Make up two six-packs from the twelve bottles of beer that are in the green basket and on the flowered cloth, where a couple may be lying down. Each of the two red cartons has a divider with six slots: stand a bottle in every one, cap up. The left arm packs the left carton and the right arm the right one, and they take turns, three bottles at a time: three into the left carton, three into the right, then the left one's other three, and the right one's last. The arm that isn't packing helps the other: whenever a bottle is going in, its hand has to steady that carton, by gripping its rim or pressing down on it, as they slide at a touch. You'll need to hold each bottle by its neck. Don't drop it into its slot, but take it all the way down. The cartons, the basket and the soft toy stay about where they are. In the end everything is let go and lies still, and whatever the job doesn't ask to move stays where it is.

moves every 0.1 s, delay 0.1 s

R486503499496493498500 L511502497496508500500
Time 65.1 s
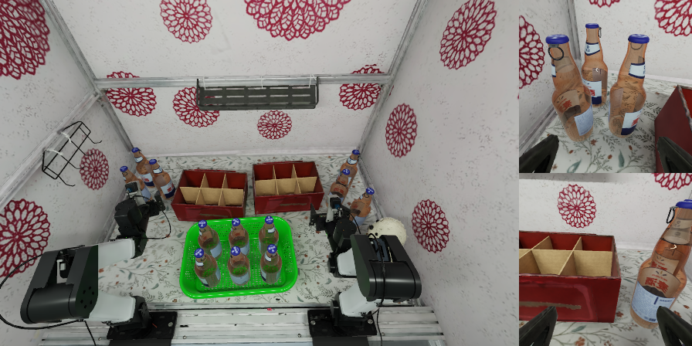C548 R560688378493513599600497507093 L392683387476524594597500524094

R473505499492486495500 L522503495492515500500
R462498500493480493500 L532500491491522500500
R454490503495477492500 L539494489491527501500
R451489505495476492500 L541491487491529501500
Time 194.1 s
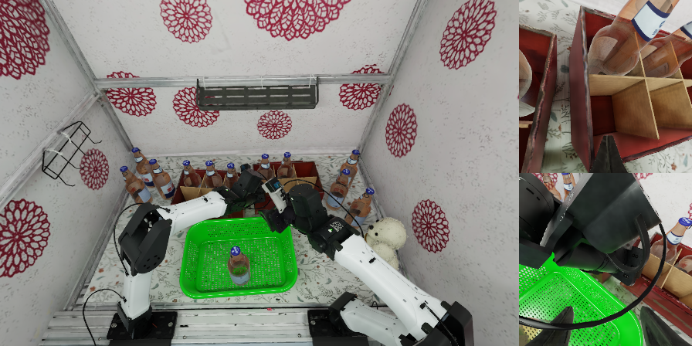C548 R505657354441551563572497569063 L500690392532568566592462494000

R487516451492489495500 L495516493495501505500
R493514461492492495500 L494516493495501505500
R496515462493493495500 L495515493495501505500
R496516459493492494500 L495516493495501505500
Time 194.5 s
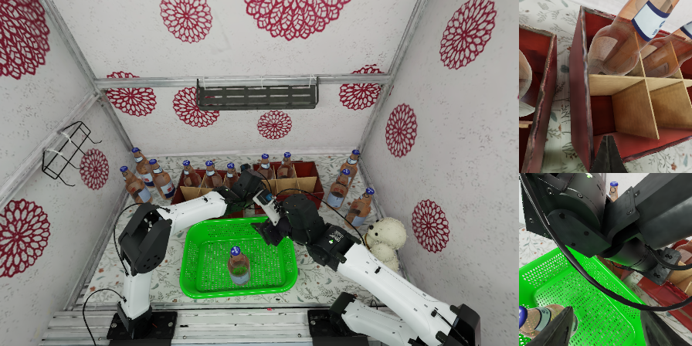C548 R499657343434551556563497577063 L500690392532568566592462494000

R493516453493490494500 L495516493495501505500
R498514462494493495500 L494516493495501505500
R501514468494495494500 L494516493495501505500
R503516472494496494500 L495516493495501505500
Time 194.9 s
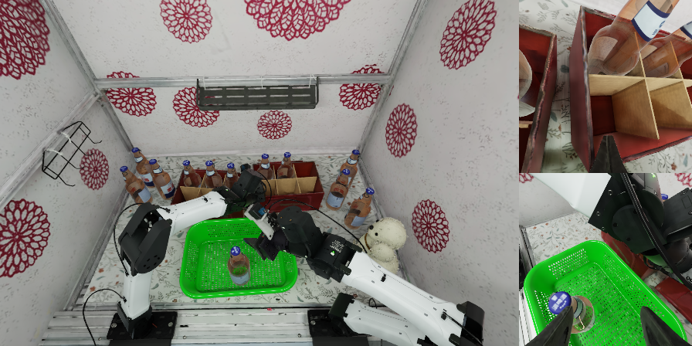C548 R493657332428550547553497585063 L500690392532568566592462494000

R503515472494495494500 L495516493495501505500
R505515475494496494500 L495516493495501505500
R507514479495497493500 L495516493495501505500
R507515482495498493500 L494516493495501505500
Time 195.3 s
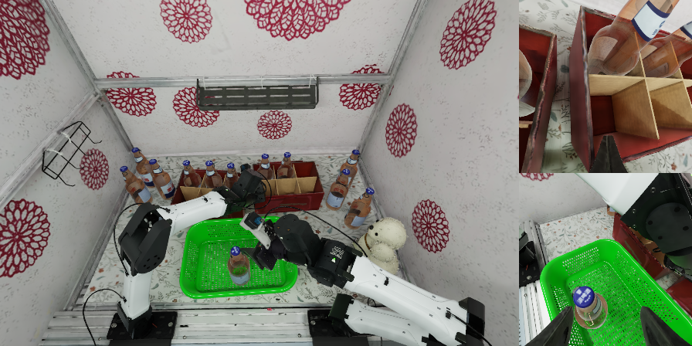C548 R491657326424550542547498588063 L500690392532568566592462494000

R508515484495499493500 L494516493495501505500
R509515485495499493500 L495516493495501505500
R509514485495499493500 L495516493495501505500
R509514485495499493500 L495516493495501505500
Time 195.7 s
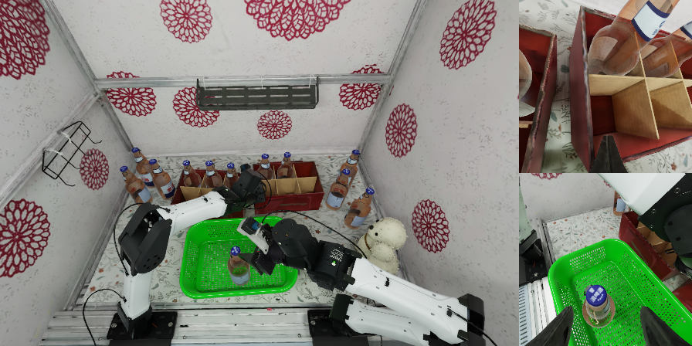C548 R489657322423551539544498590063 L500690392532568566592462494000

R510514487495499494500 L495516493495501505500
R511514490495500494500 L495516493495501505500
R512514492495501494500 L495516493495501505500
R511513493495501494500 L495516493495501505500
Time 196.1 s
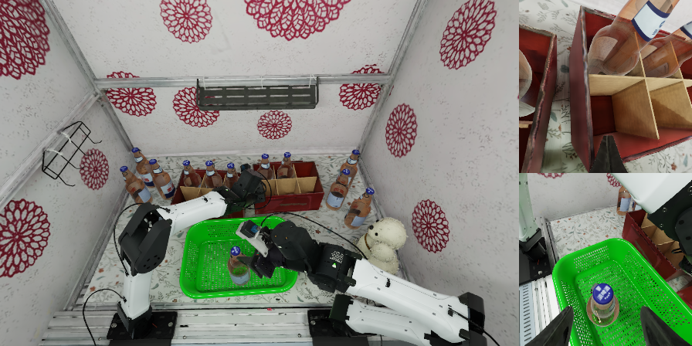C548 R489657320423551538542498591063 L500690392532568566592462494000

R511513493495501494500 L494516493495501505500
R511514493495501493500 L494516493495501505500
R510513493496500494500 L495516493495501505500
R508512495497500494500 L495516493495501505500
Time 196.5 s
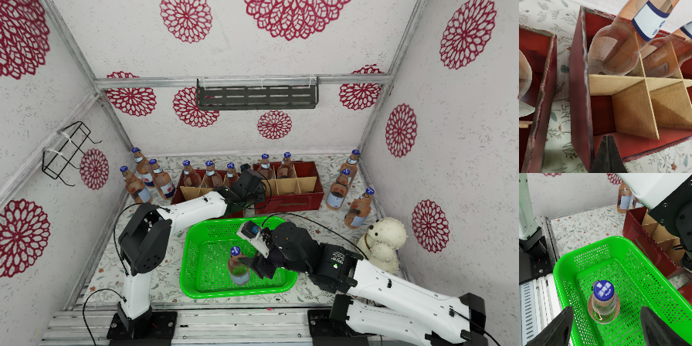C548 R490658320423552537543499590063 L500690392532568566592462494000

R506509497498501496500 L495516493495501505500
R504506498499501497500 L495516493495501505500
R502503499 L495516493495501505500
L495516493495501505500
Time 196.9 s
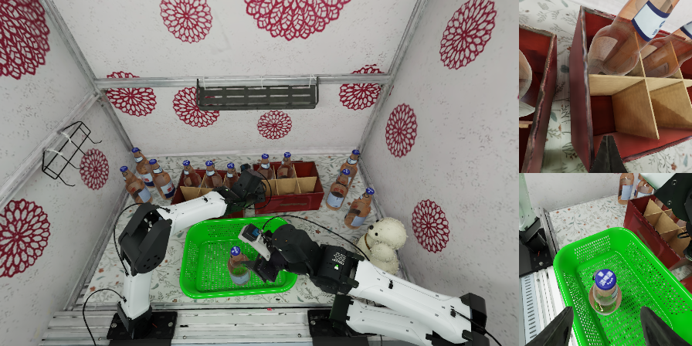C548 R491661318426556536543499590063 L500690392532568566592462494000

L494516493495501505500
L494516493495501505500
L495516493495501505500
L495516493495501505500
L495516493495501505500
L495515493495501505500
L494515493495501505500
L495516493495501505500
L495516493495501505500
L495516493495501505500
L495516493495501505500
L495516493495501505500
L495516493495501505500
L495516493495501505500
R487505507502500504500 L494516493495501505500
R475512512503500507500 L495515493495501505500
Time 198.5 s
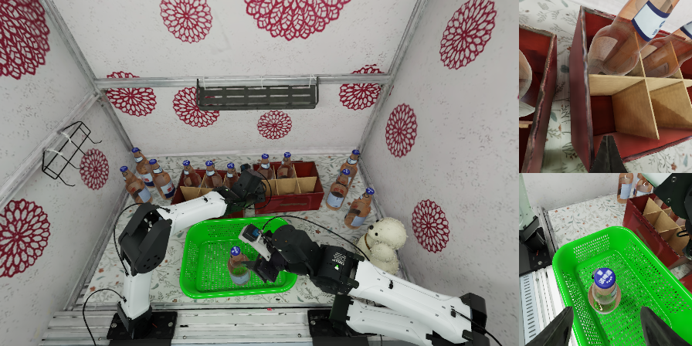C548 R491661319426556537543499590063 L500690392532568566592462494000

R475513512503500507500 L495516493495501505500
R475518511502500505500 L495516493495501505500
R477522511501500503500 L495516493495501505500
R481519509 L494515493495501505500
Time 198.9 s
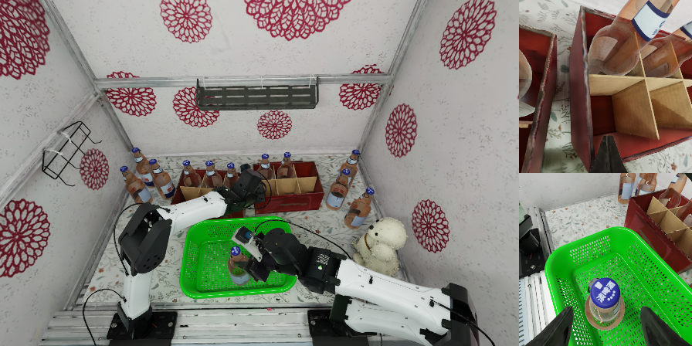C548 R485669321425554537543499590063 L500690392532568566592462494000

R486523507500500500500 L495516493495501505500
R491523504499500498500 L495516493495501505500
R493515503499500498487 L495516493495501505500
R496508502499500499487 L494516493495501505500
